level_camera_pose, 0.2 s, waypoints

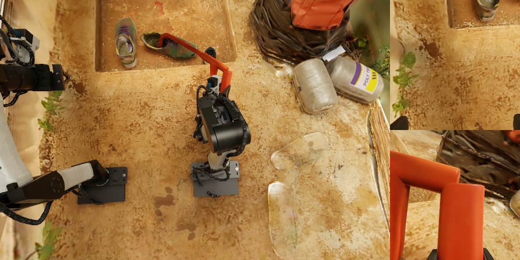R 146 750 378, 52 14 84, 82 -38 -44, 36. L -408 541 292, -2 88 48, 100 0 4, 94. Camera 853, 3 97 25, 100 -3 0
R536687344552514584582462456036 L398635323498588548600500504094

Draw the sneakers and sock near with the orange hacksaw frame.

R543687344546514588583459463000
